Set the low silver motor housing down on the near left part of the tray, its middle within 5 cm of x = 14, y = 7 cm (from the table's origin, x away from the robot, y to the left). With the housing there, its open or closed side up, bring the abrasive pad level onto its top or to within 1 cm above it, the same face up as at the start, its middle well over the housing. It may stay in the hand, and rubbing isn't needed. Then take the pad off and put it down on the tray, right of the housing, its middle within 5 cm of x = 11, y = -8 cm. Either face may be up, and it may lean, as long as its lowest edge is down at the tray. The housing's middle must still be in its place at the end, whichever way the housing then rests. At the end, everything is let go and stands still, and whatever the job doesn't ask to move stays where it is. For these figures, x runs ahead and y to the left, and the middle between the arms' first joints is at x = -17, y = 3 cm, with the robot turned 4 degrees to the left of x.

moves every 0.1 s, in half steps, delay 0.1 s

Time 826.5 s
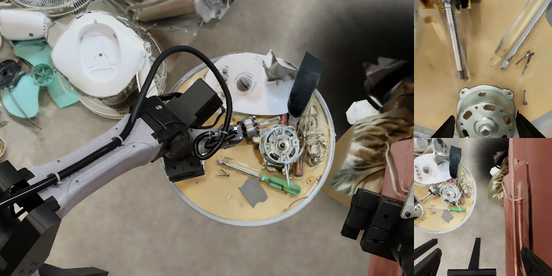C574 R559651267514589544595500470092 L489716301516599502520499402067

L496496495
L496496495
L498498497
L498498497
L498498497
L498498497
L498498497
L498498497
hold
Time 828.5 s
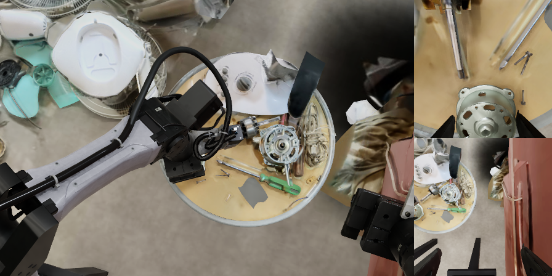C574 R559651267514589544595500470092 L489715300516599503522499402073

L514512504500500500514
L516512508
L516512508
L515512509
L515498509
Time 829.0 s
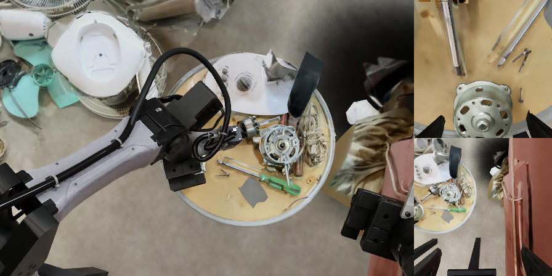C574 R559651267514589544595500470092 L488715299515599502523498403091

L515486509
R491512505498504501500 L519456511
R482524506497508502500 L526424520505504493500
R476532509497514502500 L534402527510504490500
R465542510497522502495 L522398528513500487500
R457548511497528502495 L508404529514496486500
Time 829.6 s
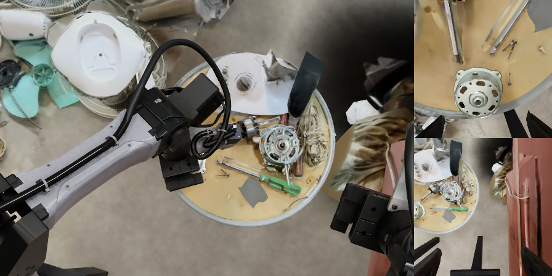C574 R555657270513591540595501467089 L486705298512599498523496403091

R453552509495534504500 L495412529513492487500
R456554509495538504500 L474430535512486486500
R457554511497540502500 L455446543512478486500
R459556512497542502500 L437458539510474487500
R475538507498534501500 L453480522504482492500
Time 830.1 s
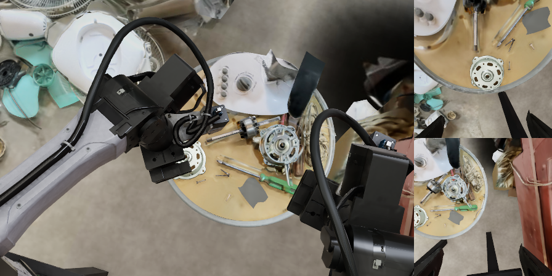C574 R543670273516593533588501453087 L478691301518598506532500405091

R475542510497534502493 L454488519501482494500
R468552515496534501493 L446490519501480494500
R458566518492536503500 L430484522502474493500
R473550511494530502500 L452484520504482492500
R474548513496532501500 L452484520504482492500
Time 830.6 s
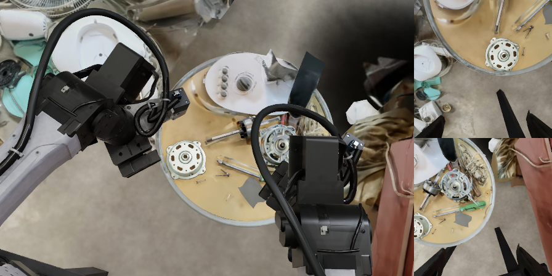C574 R536679276518595526581501441080 L466687302518598510545500411091

R467550516498532501500 L446488519501482492500
R455566517494534502500 L430486522501476492500
R470550511494528502500 L452486520502484493500
R475552510496528501494 L456486519504486492500
R474558513497528500494 L451488518504486492500
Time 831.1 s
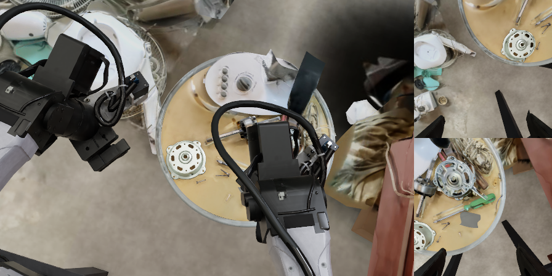C574 R528690279519596519570500429079 L454684304520597514558500418091

R467570510494528499500 L440486521504484492500
R478558505494524499500 L458488518503490495500
R488548501499518498500 L472494517502496496500
R495542504502512499500 L480498516502498496500
R497544500499506496500 L480496516502498496500
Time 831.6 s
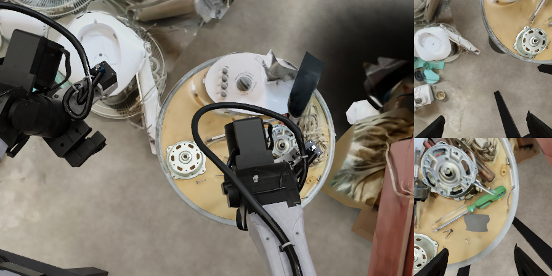C574 R523701281519597515561500420075 L444681305521596517567499426091

R498542497496504495500 L482494516503498495500
R496534495 L487496516
R499528498 L494498515
R500524497 L498500514
R503524498 L501500514
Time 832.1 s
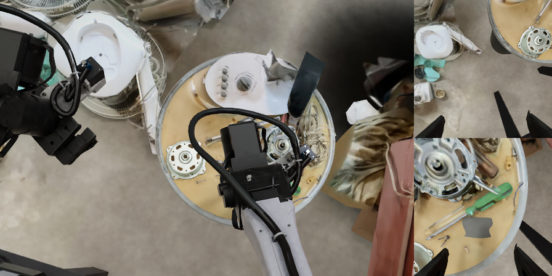C574 R522708281519597514559500419075 L441680306522596519569498428091

R502522496 L500502513
R502520496 L500502513
R502520496 L500502513
R502514499 L500502513
R503510498 L500502513
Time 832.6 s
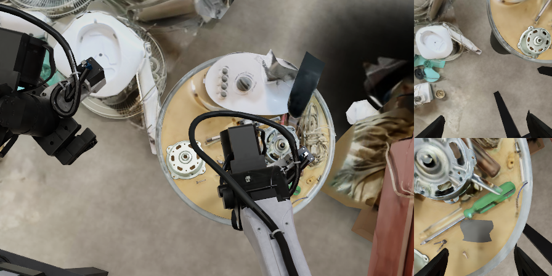C574 R522711281519597513559500419075 L441680306522596519569498427091

R502506499 L500502513
R502506499 L501502512
R502506499 L503502510
R502506499 L503502510
R502506499 L503502510
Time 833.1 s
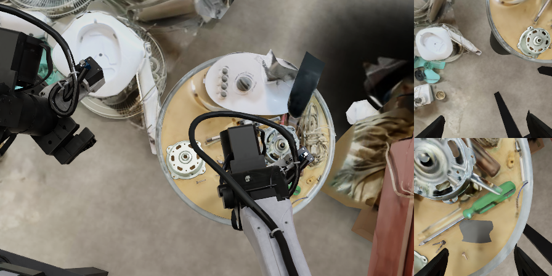C574 R522711281519597513559499419075 L441680306523596519568498427091

R502506499 L503502510
R503504498 L503502510
R503502498 L502502509
L501502507
L501498507
L501496504
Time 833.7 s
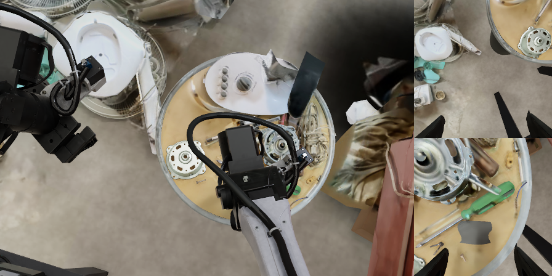C574 R522712281521597513559498419075 L441681307523596518568498427091

L501496504
L501496504
L501496504
L501496504
L501496504
L501496504
L501496504
L501496504
L501496504
R492514506501504502500 L500494503
R486526511501506502500 L500494503
R486540508498508501500 L500496503
R490546503497508500500 L500496503
R496542498497506500500 L500496503
R499536496 L500496503
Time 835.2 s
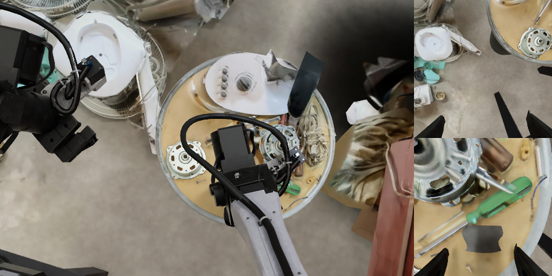C574 R520718283521597514556500417075 L441681307523596518568498426091

R501528492 L500496503
R503524488 L500496503
R503518488 L500496503
R503518488
R503518488496502501495
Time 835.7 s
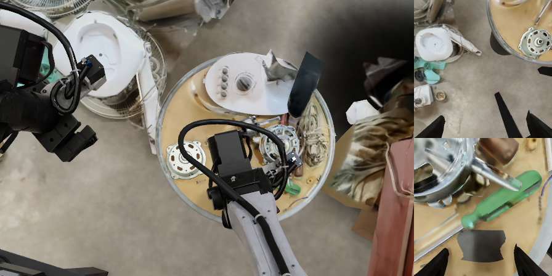C574 R520722283522597514556499417075 L441680307523596519568498426091

R503518488496502501495
R501518489495502504492
R500518487495502504492
R499518488494502505492
R496518488495502507492
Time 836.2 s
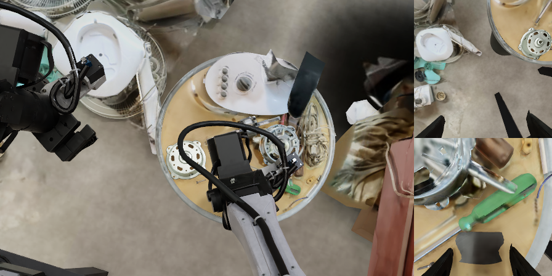C574 R521722282524596515556499417063 L441680308523595519568498427091

R494518489495502507492
R494518489493502508492
R494518489493502508495
R494518489493500508495
R491502489493500508506
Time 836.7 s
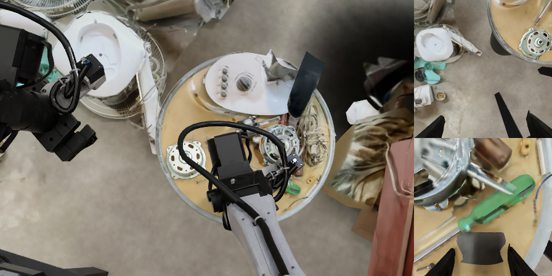C574 R521722282525596515556499417059 L441680308523595519568498427091

R490488487493500508500
R490444485496500508500
R489400486497500510500
R457382523507502509500
R426382558516502510500
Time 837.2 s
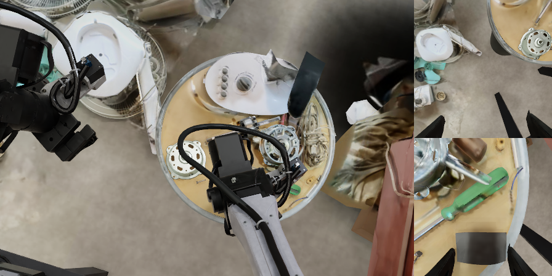C574 R521715277526596506555490417059 L441680308523595519568498427091

R408422570516502510500
R413464561509504508500
R418494552502506506500
R441494539501506504500
R441490541504504505500
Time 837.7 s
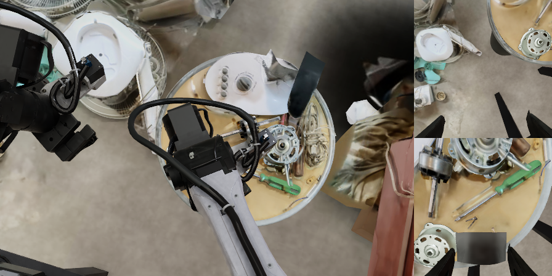C574 R505705288523596512557496418059 L441680308523595519568498427091

R435486546504504505500
R424490552504504505500
R440492540504504505500
R454504531504504505500
R464512528504504505500
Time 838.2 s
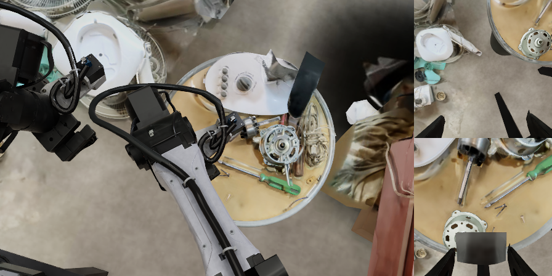C574 R493706295523597512556497418059 L441680308523595519568498427091

R467518526
R470518521
R472510522
R478506520504502505500
R484504518504502505500
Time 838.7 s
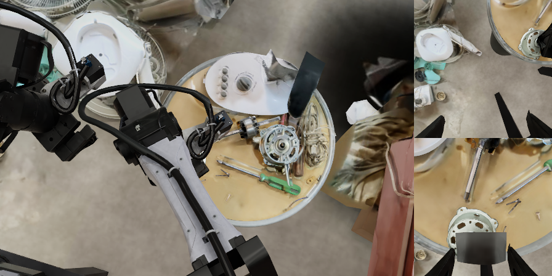C574 R489711297524597511556495417059 L441680308523595519568498427091

R487506516
R488508514
R490506510
R492508506
R494512505
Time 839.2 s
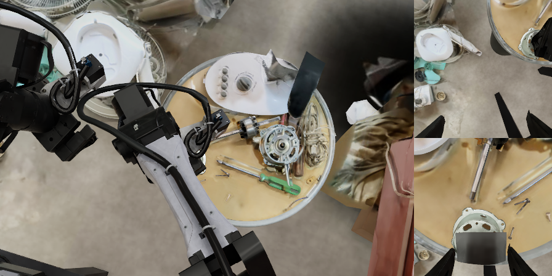C574 R488712299523597512555498417059 L441680308523595519568498427091

R494512502
R497510500
R499508498
R499508498
R499508498
R499508498
R498508497
R498508497
R499508498
R499508498
R498508497
R498508497
R498508497
R499510498
R499514498
R499514498
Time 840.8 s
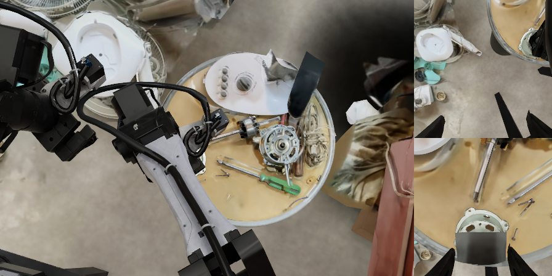C574 R487713299522597513555499416059 L441680308523595519568498427091

R499514496
R499510496
R499508496
R499506498
R499506498
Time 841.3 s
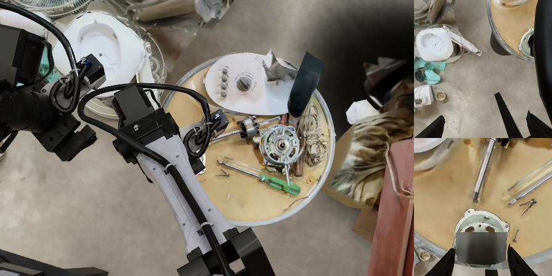C574 R487714299523597513555499416059 L441680308523595519568498427091

R498506497
R499506498
R499506498
R499506498
R499506498
R499506498
R499506498
R499506498
R499506498
R499494498
R499482498
R497450500
R495418504
R517418502508500504500
R541434493512500506500
R554448481511498504500
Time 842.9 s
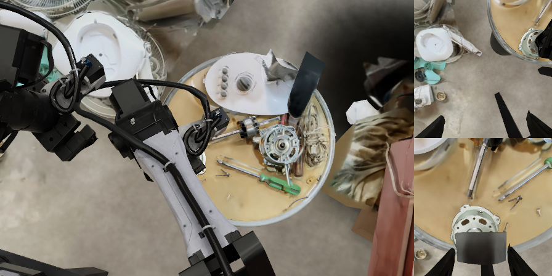C574 R488710296524597508555493417059 L441680308523595519568498427091

R568448477512500506500
R575454476512498506500
R581464467511498504500
R581468467510498503500
R581470464510496503500
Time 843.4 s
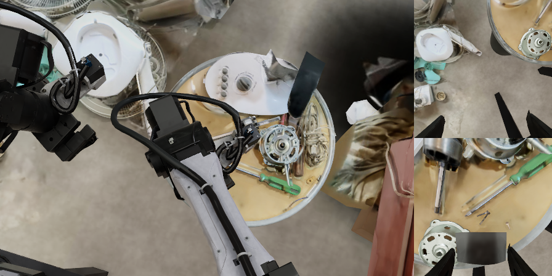C574 R503709288523597508554494416059 L441680308523595519568498427091

R579472468510496503500
R573490470510496503500
R566510474510496503500
R554516475507494502500
R534522486506494501500
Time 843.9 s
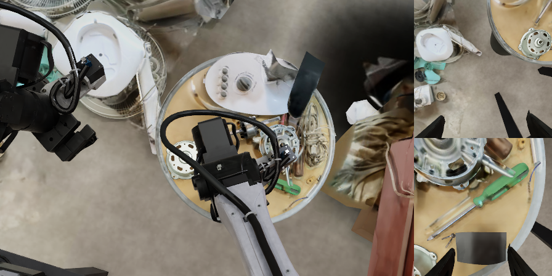C574 R516713282522597509554495416059 L441680308523595519568498427091

R517526499508496501500
R508524504508496501500
R508524501
R508514501
R510508500
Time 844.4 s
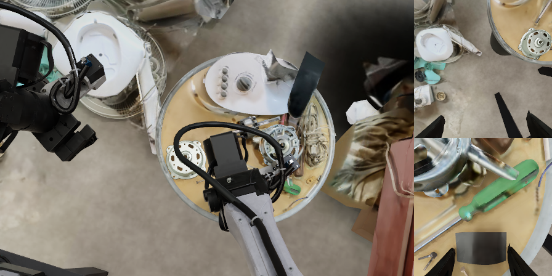C574 R518721281521597512556498417059 L441680308523595519568498427091

R509504498502500499514
R509504498500500500510
R511502494499500498505
R511502491
R511502491
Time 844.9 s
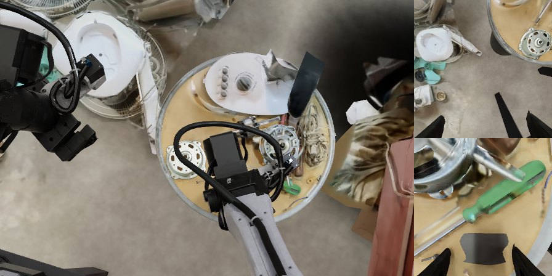C574 R518722282521597514556500417070 L441680308523595519568498427091

R511502491
R511488491
R511472491
R510428497
R506382508
R509358518512500503500
R514352524522500505500
R528372513522500505516
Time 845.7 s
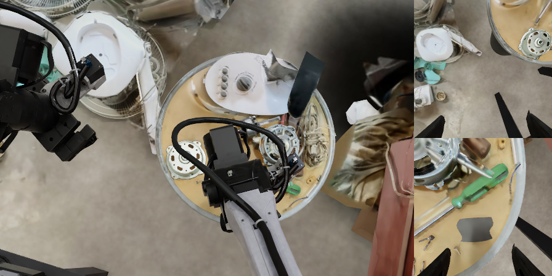C574 R519710277523597504556491417070 L441680308523595519568498427091

R540390499518500504516
R539412495517500502513
R532424498517498502506
R519440505517498502500
R513450510515498503500
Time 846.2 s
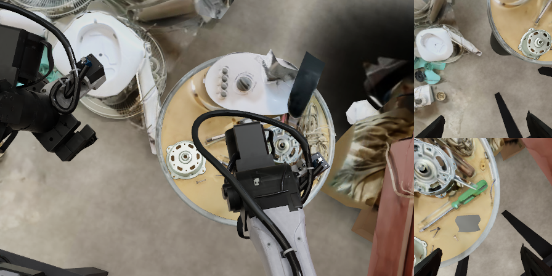C574 R525698275522597507555493417091 L441680308523595519568498427091

R507456512515498503500
R507456512514500502500
R506456511516500500500
R507456512516500500500
R506458511516500500500
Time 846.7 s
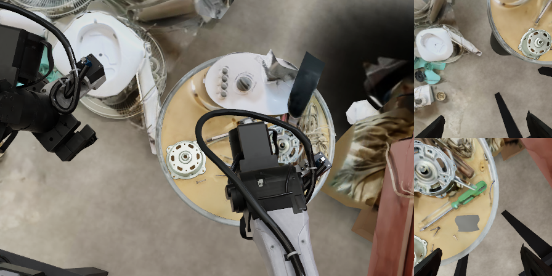C574 R526697275522597507556493417091 L441680308523595519568498427091

R506458511516500500500
R506458511516500500500
R506458511516500500500
R506458511516500500500
R506464511513500500500
R508478507507500499500
R507492502
R506496501
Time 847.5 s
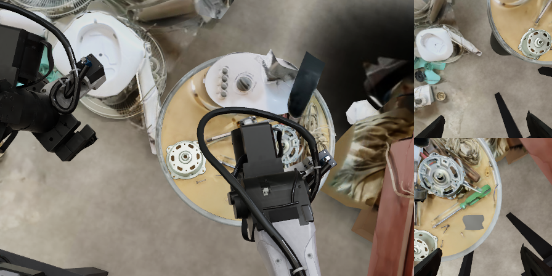C574 R526692276521597513556499417091 L441680308523595519568498426091

R506496501
R506496501
R506498501
R506498501
R506498501
R506498501
R504498499
R504498499
R504498499
R506498501
R506498501
R506498501
R506498501
R504498499
R503498500
hold
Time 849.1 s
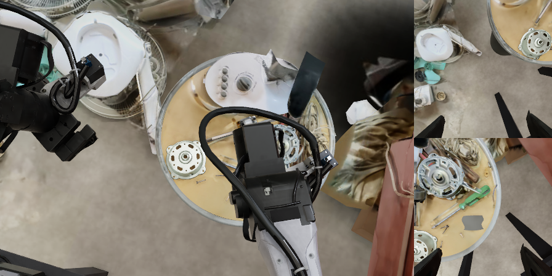C574 R526692276521597513556499417091 L441680308523595519568498427091

hold
hold
hold
hold
hold
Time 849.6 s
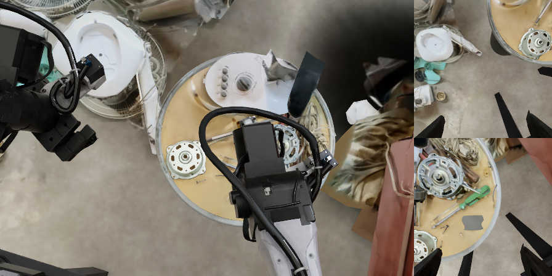C574 R526692276521597513556499417091 L441680308523595519568498427091

done
